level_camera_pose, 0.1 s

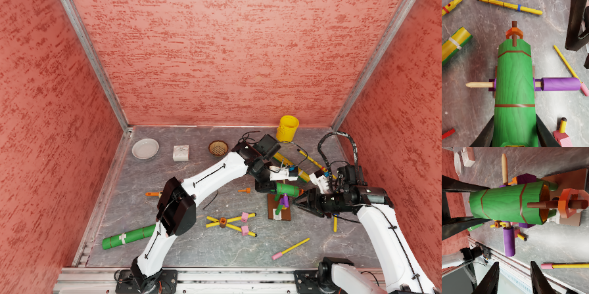R 271 698 320, -64 71 28, 72 69 -10, 31. L 199 714 393, 54 84 -5, -8 0 -100, 38. Camera 883, 1 77 63, 100 -1 0
R568674330436571528572569490031 L550678348554584495492500400038

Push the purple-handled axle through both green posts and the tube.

R567673331434568531570571494030 L550678348554584495492500400000
